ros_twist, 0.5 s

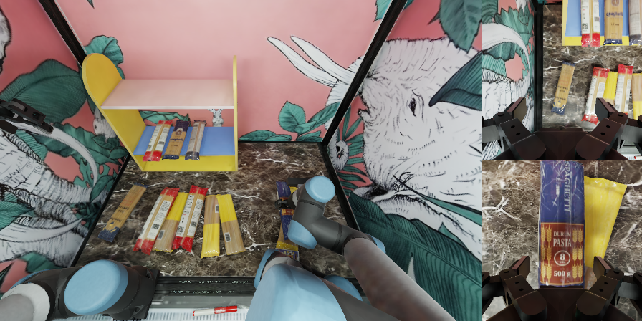R 320 -250 78, 24 8 -97, 8 -100 -6, 79. L 290 485 486, 26 1 -97, 6 -100 0, 85. Camera -27 -59 798, 63 3 -77, 6 -100 1

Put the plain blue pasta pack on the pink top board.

right_twist: {linear: {x: 0.011, y: 0.002, z: -0.044}, angular: {x: 0.00, y: 0.00, z: 0.00}}
right_gripper: {position: 0.079}
left_twist: {linear: {x: 0.000, y: 0.000, z: 0.000}, angular: {x: 0.00, y: 0.00, z: 0.00}}
left_gripper: {position: 0.085}
